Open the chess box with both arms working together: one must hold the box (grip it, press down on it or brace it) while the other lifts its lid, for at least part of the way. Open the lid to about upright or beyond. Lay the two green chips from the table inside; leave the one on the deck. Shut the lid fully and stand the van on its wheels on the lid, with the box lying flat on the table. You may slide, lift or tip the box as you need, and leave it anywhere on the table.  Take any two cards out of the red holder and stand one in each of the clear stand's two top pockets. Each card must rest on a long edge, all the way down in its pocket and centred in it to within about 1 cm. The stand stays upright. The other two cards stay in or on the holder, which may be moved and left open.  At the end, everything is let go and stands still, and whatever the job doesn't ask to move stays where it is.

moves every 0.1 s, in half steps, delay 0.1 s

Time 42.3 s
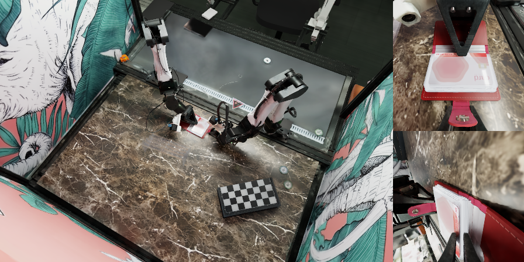C563 R501785403568560457449580532010 L521785396434563541551498586021

hold
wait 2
R500500500500498500495
R500500500500498500495
R503498501500498500495
R503498501500498500495
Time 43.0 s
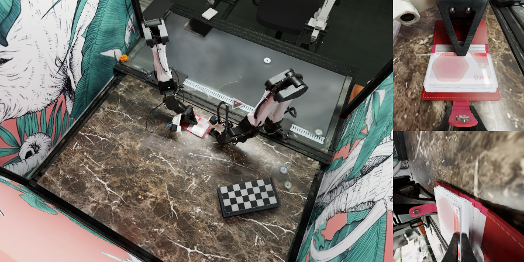C563 R501785402568560457449580531005 L521785396434563541551498586021

hold
hold
R500498500499500498504
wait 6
R494498506
R486496512
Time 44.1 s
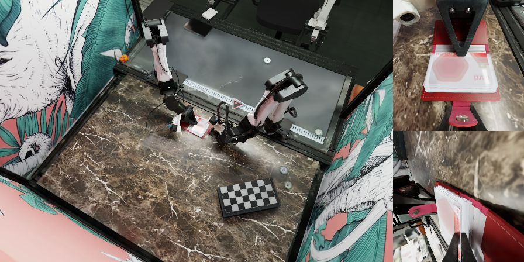C563 R501785402568560458449580531004 L521785396434563541551497586021

R475494520
R464496526
R456502532
R455508535507500505500
R454510538507500505500
